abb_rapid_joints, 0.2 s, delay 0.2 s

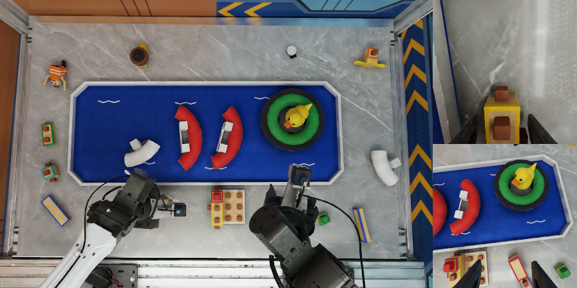R joints 43 74 70 -63 27 45, 260 -164 211, 58 -8 -81, -13 -99 1, 53. L joints -28 87 45 -42 14 63, 206 150 26, -2 -25 -97, -100 3 1, 57. Camera 301 -10 860, 10 -1 -100, 1 -100 1
T_ROB_R: MoveAbsJ [43.5,73.7,70.1,-62.8,26.9,44.8], vmax, fine, tool0;
T_ROB_R: g_MoveTo 53.2;
T_ROB_L: MoveAbsJ [-28.5,87.2,45.3,-42.4,13.6,62.8], vmax, fine, tool0;
T_ROB_L: g_MoveTo 56.5;

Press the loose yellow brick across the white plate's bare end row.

T_ROB_L: MoveAbsJ [-28.5,87.3,45.2,-42.4,13.4,62.8], vmax, fine, tool0;
T_ROB_L: g_MoveTo 53.4;
